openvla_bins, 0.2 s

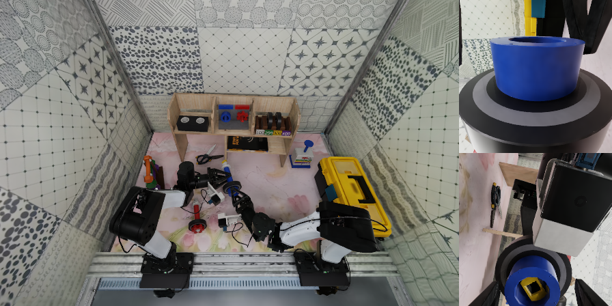R 24 167 761, -48 -66 58, -16 -58 -80, 70. L -6 105 815, 97 -12 23, -11 64 76, 24. Camera 881, 1 -62 -78

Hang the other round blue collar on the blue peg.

127 126 129 128 128 128 201 128 128 128 130 129 129 0
